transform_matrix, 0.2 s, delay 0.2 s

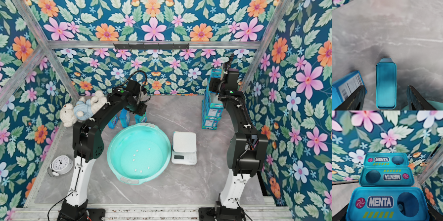R 577 -353 288, 89 -10 -45, -11 -99 0, 79. L 519 85 124, 39 -19 -90, -45 -89 -1, 60. Camera -112 -61 905, 63 -1 -78, -1 -100 0
right matrix: 0.447 -0.111 0.888 0.577 -0.048 -0.994 -0.100 -0.353 0.893 0.002 -0.450 0.288; gripper: 0.079
left matrix: 0.805 -0.449 0.389 0.519 -0.407 -0.894 -0.189 0.085 0.433 -0.006 -0.901 0.124; gripper: 0.060

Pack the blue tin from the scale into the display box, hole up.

right matrix: 0.447 -0.110 0.888 0.589 -0.047 -0.994 -0.100 -0.350 0.893 0.003 -0.450 0.277; gripper: 0.069
left matrix: 0.804 -0.450 0.389 0.519 -0.407 -0.893 -0.190 0.085 0.433 -0.005 -0.902 0.124
